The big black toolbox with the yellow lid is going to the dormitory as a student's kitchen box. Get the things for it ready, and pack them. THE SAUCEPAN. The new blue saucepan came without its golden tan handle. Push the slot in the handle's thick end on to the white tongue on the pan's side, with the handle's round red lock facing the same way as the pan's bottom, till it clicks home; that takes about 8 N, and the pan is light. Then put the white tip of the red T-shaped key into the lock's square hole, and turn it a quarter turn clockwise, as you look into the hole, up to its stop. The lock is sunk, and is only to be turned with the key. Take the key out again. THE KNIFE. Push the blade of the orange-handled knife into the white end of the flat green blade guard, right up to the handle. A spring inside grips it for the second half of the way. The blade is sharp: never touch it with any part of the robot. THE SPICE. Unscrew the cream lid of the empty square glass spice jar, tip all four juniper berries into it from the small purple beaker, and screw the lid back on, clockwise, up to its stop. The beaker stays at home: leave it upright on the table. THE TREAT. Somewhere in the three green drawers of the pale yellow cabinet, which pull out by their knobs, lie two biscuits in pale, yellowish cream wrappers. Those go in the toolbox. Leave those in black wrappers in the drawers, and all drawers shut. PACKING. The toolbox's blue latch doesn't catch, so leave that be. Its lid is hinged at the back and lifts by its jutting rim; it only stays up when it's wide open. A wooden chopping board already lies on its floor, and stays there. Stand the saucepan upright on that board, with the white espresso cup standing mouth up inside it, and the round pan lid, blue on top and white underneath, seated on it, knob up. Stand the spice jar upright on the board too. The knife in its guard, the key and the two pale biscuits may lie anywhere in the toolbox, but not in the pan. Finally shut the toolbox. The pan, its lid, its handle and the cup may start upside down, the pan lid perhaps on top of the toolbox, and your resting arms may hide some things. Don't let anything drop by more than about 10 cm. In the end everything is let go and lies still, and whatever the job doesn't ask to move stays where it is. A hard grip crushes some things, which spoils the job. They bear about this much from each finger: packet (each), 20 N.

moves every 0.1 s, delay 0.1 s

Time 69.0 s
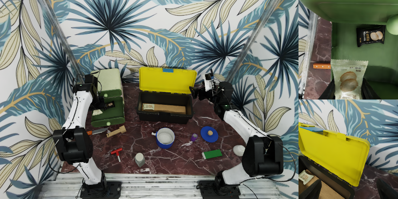C552 R572659408458526587590498544089 L427682379485596524596508527036

L502497509504500498500
L502498505503500498500
L501499503
hold
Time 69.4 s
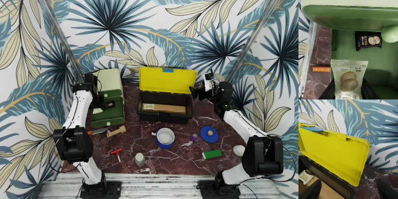C552 R572659408458526587590498544089 L427681381485595527596507527036

hold
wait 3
L507498497500503501500
L514496495501507501500
L526494493502514501500
